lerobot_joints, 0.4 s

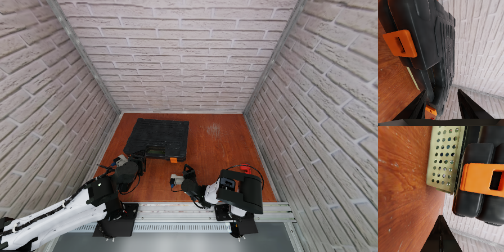R joints 67 99 17 55 52 -71, 223 -50 74, 92 28 -29, 26 13 96, 0. L joints -55 40 29 -20 -42 -109, 232 175 201, 90 -13 -41, 39 -12 91, 55. Camera -48 -61 800, 63 0 -78, 0 -100 1
{"right_j1.pos": 67.4, "right_j2.pos": 98.7, "right_j3.pos": 16.9, "right_j4.pos": 54.6, "right_j5.pos": 52.0, "right_j6.pos": -71.3, "right_grip.pos": 0, "left_j1.pos": -54.7, "left_j2.pos": 39.9, "left_j3.pos": 28.7, "left_j4.pos": -20.5, "left_j5.pos": -41.8, "left_j6.pos": -109.0, "left_grip.pos": 60}

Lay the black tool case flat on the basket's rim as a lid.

{"right_j1.pos": 67.7, "right_j2.pos": 95.4, "right_j3.pos": 15.2, "right_j4.pos": 50.3, "right_j5.pos": 51.4, "right_j6.pos": -69.9, "right_grip.pos": 0, "left_j1.pos": -54.1, "left_j2.pos": 39.8, "left_j3.pos": 28.8, "left_j4.pos": -26.3, "left_j5.pos": -36.1, "left_j6.pos": -108.1, "left_grip.pos": 59}
